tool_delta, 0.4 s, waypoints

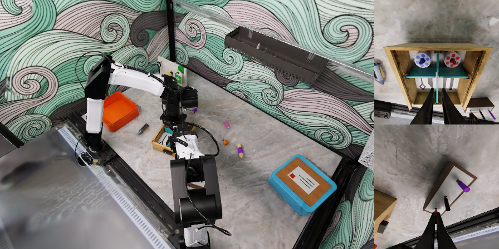R -10 767 374, -1 100 1, 18 1 -98, 5. L -60 737 583, 0 100 0, 92 0 -40, 17. Camera 821, 0 77 64, 100 0 0

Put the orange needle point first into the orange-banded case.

R500500500500500500495 L569476459500509500507
